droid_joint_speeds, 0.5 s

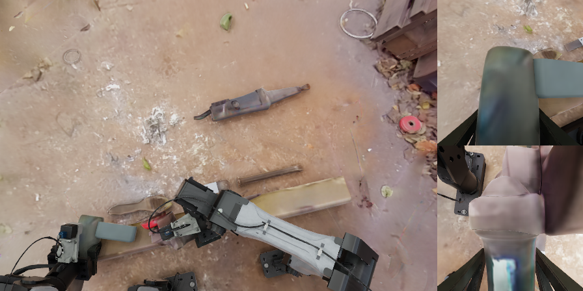R joints 50 83 63 -54 -18 -46, 153 66 139, -7 40 -91, 99 16 -1, 70. L joints 69 78 52 -63 37 89, 172 362 124, 56 -22 -79, -34 -94 2, 64. Camera 99 10 949, 31 -7 -95, -23 -97 0

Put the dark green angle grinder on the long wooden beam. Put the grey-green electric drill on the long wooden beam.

[0.00, 0.00, 0.00, 0.02, -0.02, 0.00, 0.00, 0.00, 0.00, 0.00, 0.00, 0.02, 0.00, 0.00]
